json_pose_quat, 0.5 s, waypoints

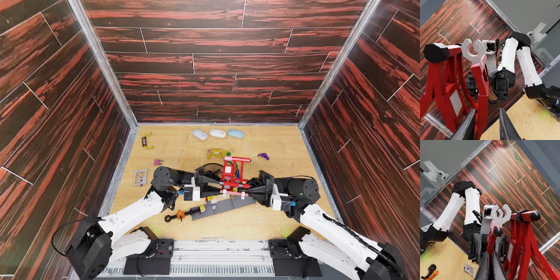R 104 -49 388, -20 95 25, 67 -5 74, 6. L 124 12 368, -28 -94 19, -70 6 -71, 25. Camera -114 51 911, 62 0 -78, 0 -100 0
{"right": {"position": [0.104, -0.049, 0.388], "rotation": [0.350, -0.148, -0.593, -0.710], "gripper": 0.006}, "left": {"position": [0.124, 0.012, 0.368], "rotation": [0.389, 0.149, -0.617, 0.667], "gripper": 0.025}}

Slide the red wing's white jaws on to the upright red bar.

{"right": {"gripper": 0.000}, "left": {"position": [0.118, 0.006, 0.380], "rotation": [0.376, 0.127, -0.618, 0.679], "gripper": 0.024}}
